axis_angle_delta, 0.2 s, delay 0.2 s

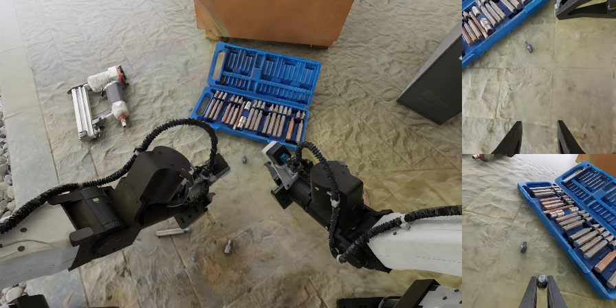R 302 -105 65, 78 47 -41, 59 -77 25, 11. L 245 44 76, 47 -48 -74, -82 -54 -17, 36. Camera 54 -5 549, 50 -2 -87, -3 -100 0

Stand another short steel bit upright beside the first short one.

right position: 3.9 3.4 0.8; rotation: 0.99 -0.11 -0.07 20.4; gripper: 0.0
left position: -6.5 6.7 0.1; rotation: 0.86 0.39 -0.33 40.0; gripper: 3.6
